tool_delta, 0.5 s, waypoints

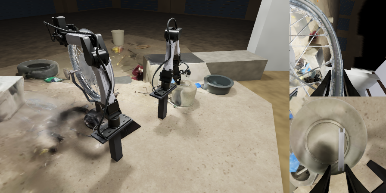R 283 711 1336, 27 96 -4, -14 0 -99, 31. L -426 250 1163, 15 6 99, -11 -99 8, 24. Camera 904, 0 53 84, 100 0 0

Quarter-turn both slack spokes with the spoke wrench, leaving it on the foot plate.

R498506502497498501490 L500500500500500499495
